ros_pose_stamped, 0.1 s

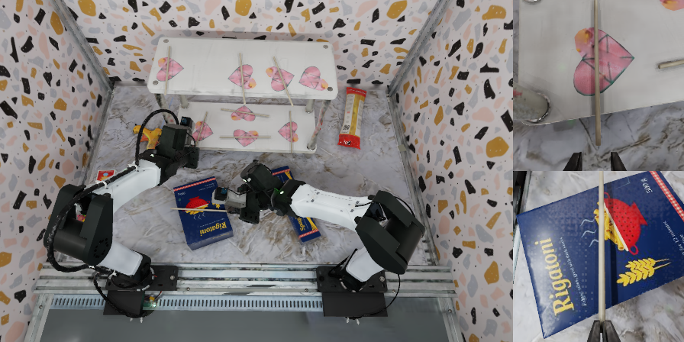R 182 49 102, 3 68 -73, 100 -5 -1, 4. L 384 190 103, 65 -12 -75, -18 -98 0, 23. Camera -125 -13 946, 46 -1 -89, 0 -100 1
right_pose: {position: {x: 0.1819, y: 0.0495, z: 0.1020}, orientation: {x: -0.675, y: -0.640, z: -0.263, w: 0.257}}
right_gripper: {position: 0.0036}
left_pose: {position: {x: 0.3838, y: 0.1905, z: 0.1032}, orientation: {x: 0.931, y: -0.085, z: 0.353, w: 0.032}}
left_gripper: {position: 0.0230}

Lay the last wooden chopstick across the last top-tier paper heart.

right_pose: {position: {x: 0.1806, y: 0.0482, z: 0.1046}, orientation: {x: -0.674, y: -0.641, z: -0.265, w: 0.253}}
right_gripper: {position: 0.0000}
left_pose: {position: {x: 0.3838, y: 0.1905, z: 0.1033}, orientation: {x: 0.931, y: -0.085, z: 0.353, w: 0.032}}
left_gripper: {position: 0.0239}
